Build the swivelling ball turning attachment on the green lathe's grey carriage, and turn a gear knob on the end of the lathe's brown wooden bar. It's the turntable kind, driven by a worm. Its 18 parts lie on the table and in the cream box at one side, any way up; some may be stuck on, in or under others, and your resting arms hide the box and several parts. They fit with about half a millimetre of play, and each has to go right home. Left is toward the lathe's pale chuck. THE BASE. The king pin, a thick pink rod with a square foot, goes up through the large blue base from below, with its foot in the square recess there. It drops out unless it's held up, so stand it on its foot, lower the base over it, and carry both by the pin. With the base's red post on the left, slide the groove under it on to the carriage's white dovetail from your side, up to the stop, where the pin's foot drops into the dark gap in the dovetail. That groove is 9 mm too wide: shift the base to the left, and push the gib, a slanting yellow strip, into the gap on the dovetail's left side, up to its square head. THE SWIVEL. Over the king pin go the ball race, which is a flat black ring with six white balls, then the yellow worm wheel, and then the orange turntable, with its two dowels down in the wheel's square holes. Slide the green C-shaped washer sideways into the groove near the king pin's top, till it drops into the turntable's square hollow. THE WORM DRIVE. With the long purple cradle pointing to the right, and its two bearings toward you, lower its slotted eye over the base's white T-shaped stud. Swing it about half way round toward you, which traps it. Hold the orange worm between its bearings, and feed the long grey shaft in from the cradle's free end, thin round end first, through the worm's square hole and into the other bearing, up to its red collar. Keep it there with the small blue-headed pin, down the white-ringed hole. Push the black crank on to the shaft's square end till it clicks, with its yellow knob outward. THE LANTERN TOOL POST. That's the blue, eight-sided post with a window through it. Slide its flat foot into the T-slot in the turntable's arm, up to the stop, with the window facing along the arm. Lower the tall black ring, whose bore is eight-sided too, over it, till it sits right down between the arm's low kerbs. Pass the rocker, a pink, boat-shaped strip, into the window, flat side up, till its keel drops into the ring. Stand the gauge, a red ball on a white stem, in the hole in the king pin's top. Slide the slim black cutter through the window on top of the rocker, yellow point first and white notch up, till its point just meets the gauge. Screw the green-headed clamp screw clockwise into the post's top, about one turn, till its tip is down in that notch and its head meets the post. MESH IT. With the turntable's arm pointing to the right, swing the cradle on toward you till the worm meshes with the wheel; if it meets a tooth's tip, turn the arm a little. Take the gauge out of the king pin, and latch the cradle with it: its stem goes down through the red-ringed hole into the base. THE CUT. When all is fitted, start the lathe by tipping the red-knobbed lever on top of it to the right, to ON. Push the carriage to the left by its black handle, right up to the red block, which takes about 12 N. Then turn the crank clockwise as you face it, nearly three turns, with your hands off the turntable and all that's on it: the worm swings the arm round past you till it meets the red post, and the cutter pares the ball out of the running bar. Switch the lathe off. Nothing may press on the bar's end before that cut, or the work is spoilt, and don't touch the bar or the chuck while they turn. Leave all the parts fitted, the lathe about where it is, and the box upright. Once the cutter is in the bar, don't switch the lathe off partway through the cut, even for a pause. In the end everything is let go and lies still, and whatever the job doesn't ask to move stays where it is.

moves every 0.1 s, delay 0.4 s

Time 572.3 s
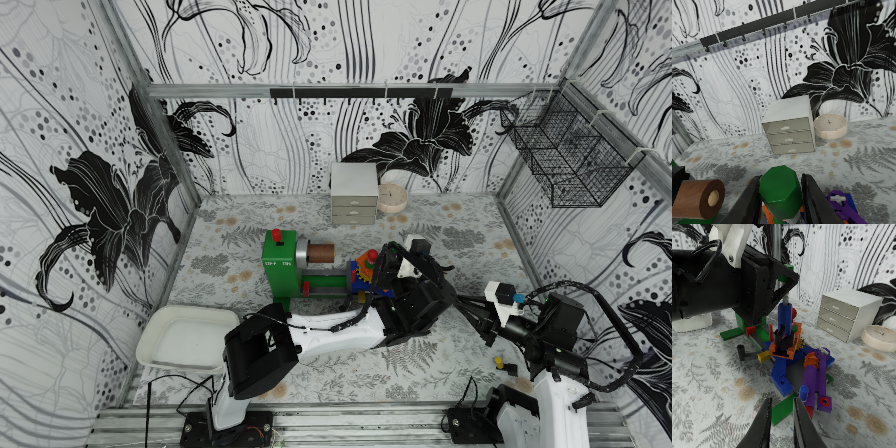C550 R568669334422518560560497580018 L532656363486504599596526512027

L501509500
L501508499
L501508499
L501508499
L502509499
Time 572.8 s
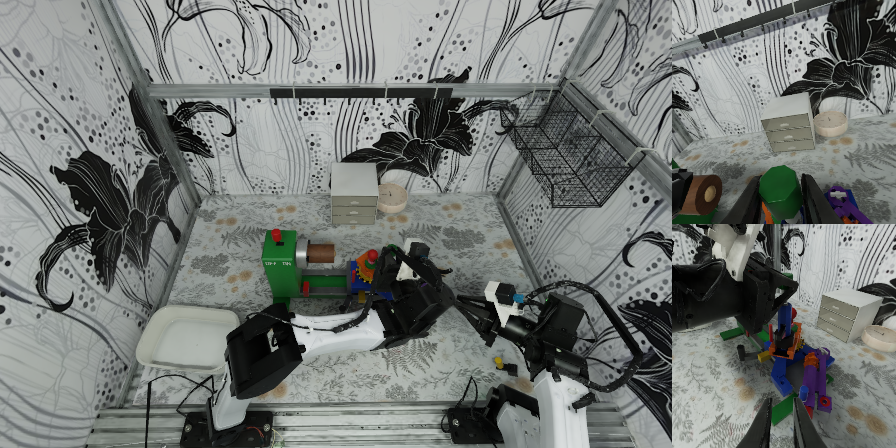C550 R568669334422518560560497580018 L532659363486504599596526512027

L502509499
L502509499
L501508499
L501506499
L501506499
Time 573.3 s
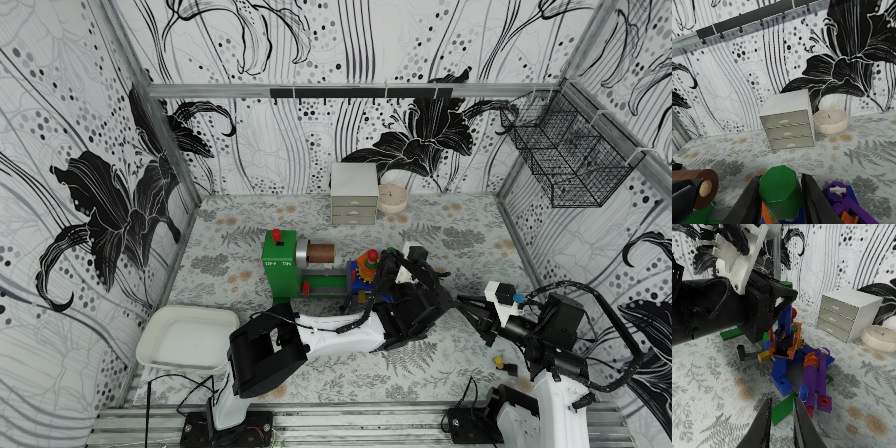C550 R568669334422518560560497580018 L532662363486504599596526512027

L502506499
L502506499
L502506499
L502506499
L502506499
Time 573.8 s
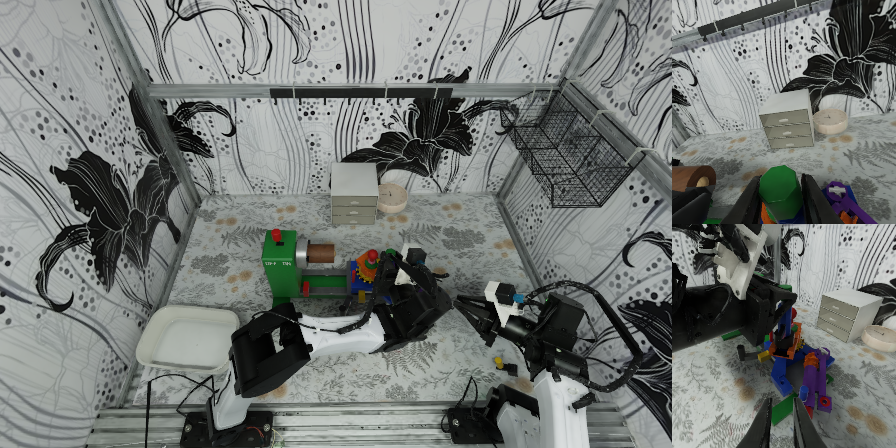C550 R568669334422518560560497580018 L532663363486503599596524513027

L502506499
L502505499
L500500500500500500490
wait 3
L501501499500508500490
L502502499500515500490
L502501500500522501490
L504500502499526503490
L506500504500527504490
L506500503500528504490
L507500502500528504490
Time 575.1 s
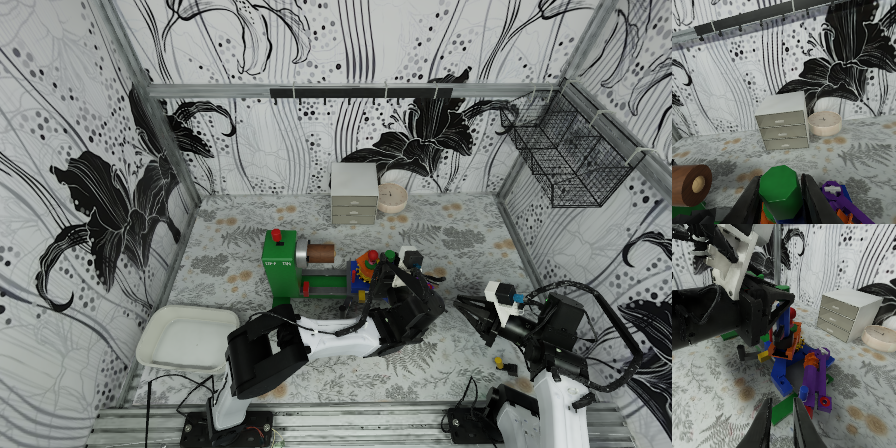C550 R568669334422518560560497580018 L531664362492502600598520508027

L506500501500528504490
L506500501500528504490
L505501500500528504490
L504501499500528504490
L504501498500528504490
